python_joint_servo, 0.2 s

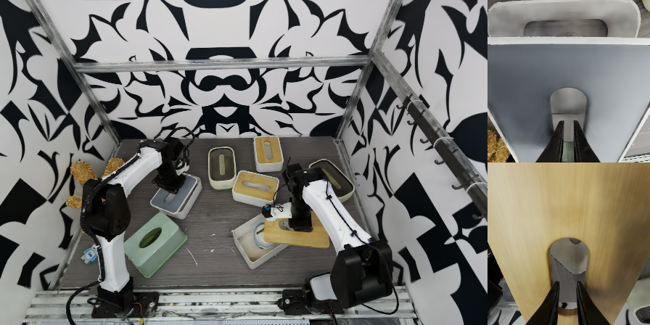R joints 13 79 68 -84 2 -69, 201 -260 140, -7 -5 -100, 99 -14 -6, 22. L joints -18 118 102 -74 0 6, 376 191 89, -2 2 -100, -39 -92 -1, 13. Camera -133 -87 888, 63 0 -77, -1 -100 -1
right.servo_j([0.235, 1.384, 1.186, -1.471, 0.029, -1.199])
right.gripper.move(0.022)
left.servo_j([-0.309, 2.055, 1.772, -1.296, -0.008, 0.108])
left.gripper.move(0.013)

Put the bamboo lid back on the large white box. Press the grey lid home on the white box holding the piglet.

right.servo_j([0.485, 1.475, 1.274, -1.483, 0.043, -1.370])
right.gripper.move(0.030)
left.servo_j([-0.298, 2.063, 1.769, -1.277, 0.002, 0.101])
left.gripper.move(0.026)
